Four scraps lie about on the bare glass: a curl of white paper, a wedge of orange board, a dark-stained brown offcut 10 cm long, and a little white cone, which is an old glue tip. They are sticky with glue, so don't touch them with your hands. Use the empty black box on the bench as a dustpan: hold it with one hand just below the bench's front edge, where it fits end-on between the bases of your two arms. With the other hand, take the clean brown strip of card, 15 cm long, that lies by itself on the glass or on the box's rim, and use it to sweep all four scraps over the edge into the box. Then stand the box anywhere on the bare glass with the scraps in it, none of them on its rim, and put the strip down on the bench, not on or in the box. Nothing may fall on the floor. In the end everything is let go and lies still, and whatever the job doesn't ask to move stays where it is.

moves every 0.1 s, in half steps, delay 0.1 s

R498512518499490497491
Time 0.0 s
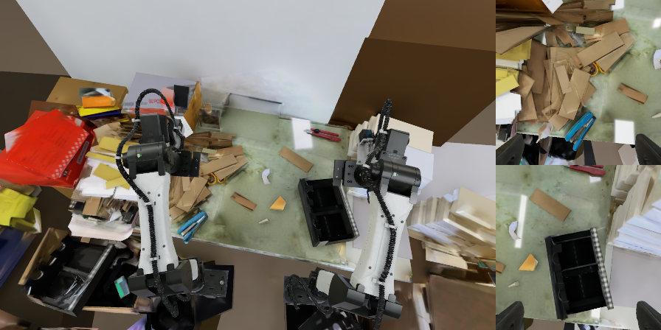C561 R574668335504587549600500492094 L453671344505589545600499492094

R495524537500480494491
R488562570495460490500
R478592598491444488500
R471614617487432489500
R468622625487426489500
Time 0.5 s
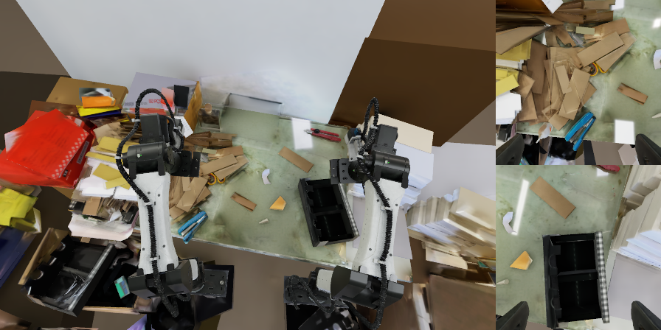C561 R573679344499591543600497508086 L453671344505589545600499492094

R467622624487424489500
R464622619486424491500
R463620616486424491500
R464608619488424492500
R465598617489428494500
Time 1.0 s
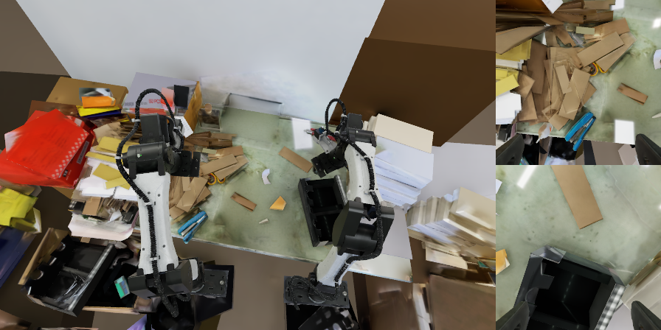C561 R569709365489597522587499549086 L453671344505589545600499492094

R465598611489432496500
R469578582490448499500
R472558554489462500500
R478524515490476503500
R482504498492486504500
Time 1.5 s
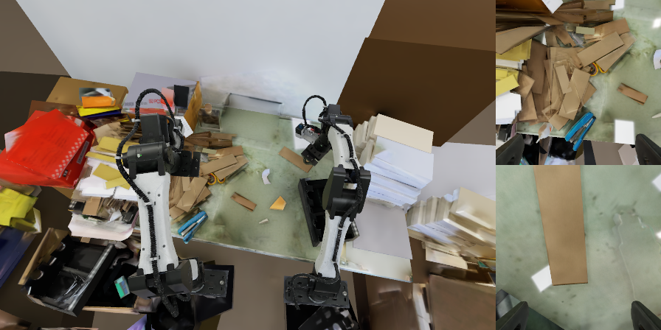C561 R565727387487598515567498574086 L453671344505589545600499492094

R485498484490490503500
R485498484490492503500
R485498484492492504500
R485502484490494503500
R486504486492494504500
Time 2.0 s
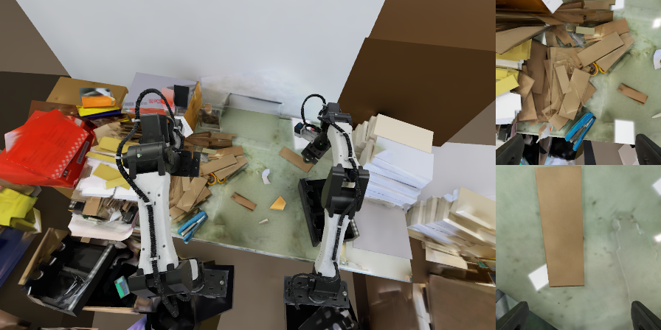C561 R565727388487598513565498576086 L453671344505589545600499492094

R488504492494496504500
R494504494
R497504497
hold
hold
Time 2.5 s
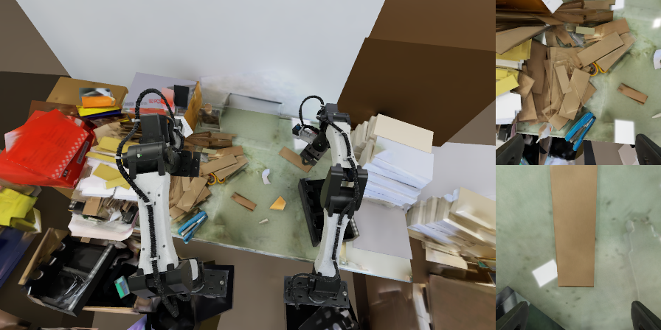C561 R563727386485598510563502578086 L453671344505589545600499492094

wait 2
R502510507503500499500
R500522511507500498500
R499546508507500498500
R497570503
R497564503507498498500
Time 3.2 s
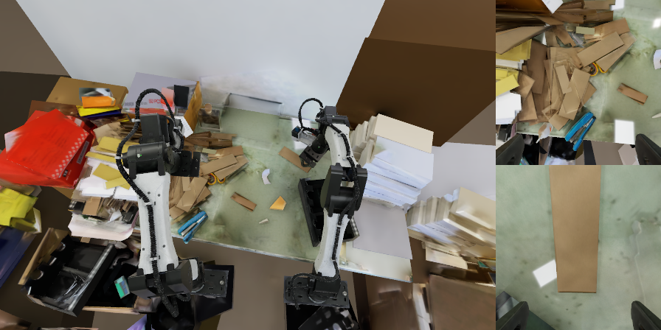C561 R563732385484598508563503578086 L453671344505589545600499492094

R497552509509498499500
R497538514511498498500
R498534512510500497500
R497528508507500498500
R499522504
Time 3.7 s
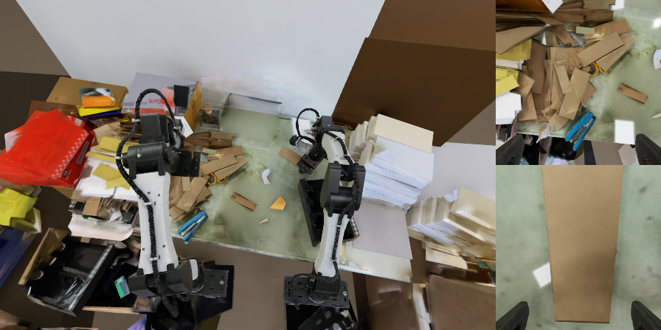C561 R562742384484598508562504578086 L453671344505589545600499492094

R501516504
R501514503
R499514502
R499514502
R499514502
R499514502
R499512502
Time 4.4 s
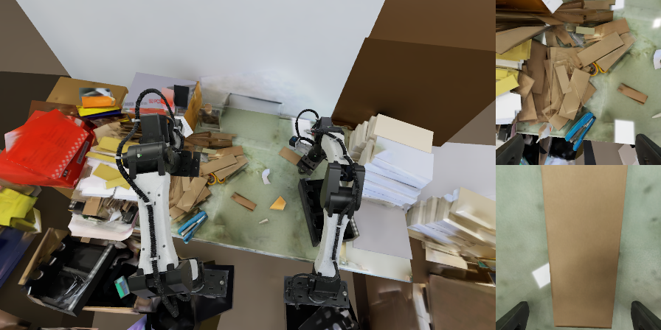C561 R562743384484598509562503578085 L453671344505589545600499492094

R499512502
R499512502
R500512500
R500512500
R500512500
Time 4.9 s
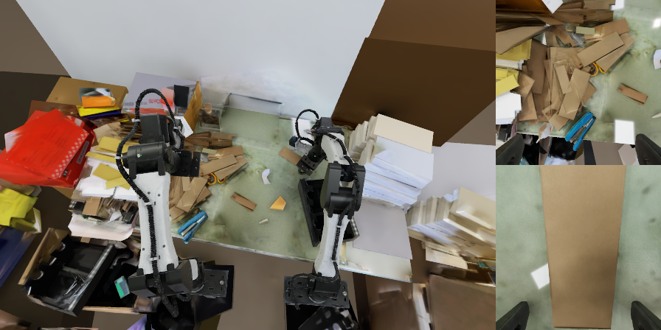C561 R562743384485598510562502578085 L453671344505589545600499492094

R500512500
R500510500498500499460 L500500500500500500460
R501506498498500499460 L500500500500500500460
R499506496496500499477 L500500500500500500460
R499506491494500500493 L500500500500500500475
